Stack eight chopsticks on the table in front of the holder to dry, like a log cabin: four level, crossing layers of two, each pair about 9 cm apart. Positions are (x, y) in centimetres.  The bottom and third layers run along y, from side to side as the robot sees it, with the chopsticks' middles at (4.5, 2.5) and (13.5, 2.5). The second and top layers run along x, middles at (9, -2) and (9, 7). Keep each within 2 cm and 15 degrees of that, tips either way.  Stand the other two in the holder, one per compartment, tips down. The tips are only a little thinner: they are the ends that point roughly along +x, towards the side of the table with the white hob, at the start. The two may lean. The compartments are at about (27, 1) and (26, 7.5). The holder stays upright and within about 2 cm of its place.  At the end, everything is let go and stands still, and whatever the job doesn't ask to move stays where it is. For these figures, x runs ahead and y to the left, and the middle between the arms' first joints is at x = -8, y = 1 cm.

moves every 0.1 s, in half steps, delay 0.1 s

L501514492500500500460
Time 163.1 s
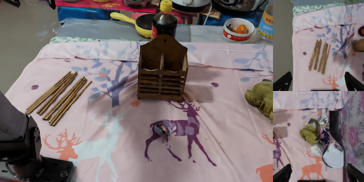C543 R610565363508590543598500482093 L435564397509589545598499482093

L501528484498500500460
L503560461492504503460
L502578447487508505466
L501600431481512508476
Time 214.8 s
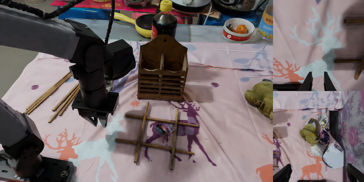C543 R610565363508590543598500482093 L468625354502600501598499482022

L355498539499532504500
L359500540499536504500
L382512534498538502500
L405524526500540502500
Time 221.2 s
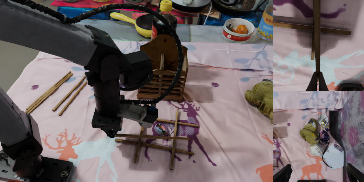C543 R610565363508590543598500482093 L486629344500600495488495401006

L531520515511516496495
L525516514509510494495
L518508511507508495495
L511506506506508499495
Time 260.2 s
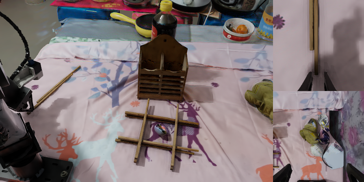C543 R610565363508590543598500482093 L418631372515594531589500454022

hold
hold
hold
hold
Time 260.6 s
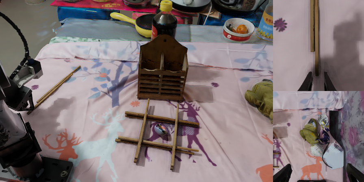C543 R610565363508590543598500482093 L418631373516594532589501454022

L498508500
L496514503498498500500
L498518502
L498520502
L500518500
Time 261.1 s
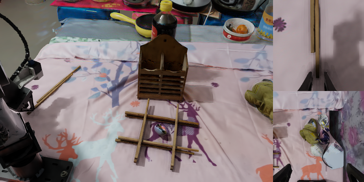C543 R610565363508590543598500482093 L418633373516593532589501454022

L498516500
L498514500
L498514500
L500510500
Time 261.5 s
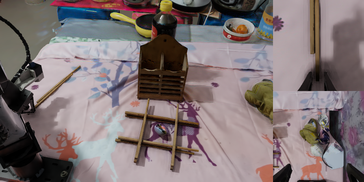C543 R610565363508590543598500482093 L418635373515593532589501454022

L500508500
L500506500
L500506498
L501506496
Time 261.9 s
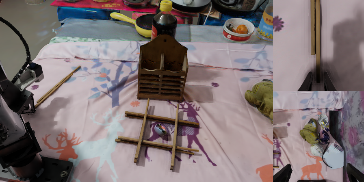C543 R610565363508590543598500482093 L418635374515593533589502454022

L501506496
L501506496
L500504498
hold
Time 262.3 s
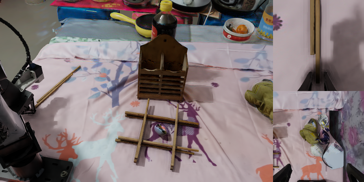C543 R610565363508590543598500482093 L418636373516594532589500455022

hold
hold
hold
L500500500500502502486
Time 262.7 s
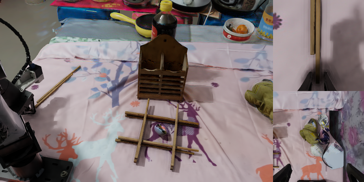C543 R610565363508590543598500482093 L418636373515594531589500455022

L500498500500502502486
L500500500500500502492
hold
hold
